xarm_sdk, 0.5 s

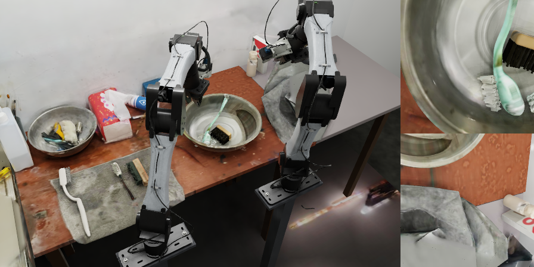R 253 -330 309, 48 5 -87, 87 -4 48, 21. L 352 -73 163, 7 -16 -99, -85 -53 3, 35. Camera -526 374 1007, 62 -33 -71, -47 -88 0
right.set_servo_cartesian([253.3, -330.2, 309.0, 151.1, -3.4, 89.2])
right.set_gripper_position(192)
left.set_servo_cartesian([351.6, -72.6, 163.2, 178.4, -9.7, -57.9])
left.set_gripper_position(322)

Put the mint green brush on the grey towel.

right.set_servo_cartesian([253.6, -330.1, 308.9, 151.0, -3.5, 89.3])
right.set_gripper_position(195)
left.set_servo_cartesian([354.1, -118.7, 150.4, 178.9, -13.9, -68.7])
left.set_gripper_position(308)
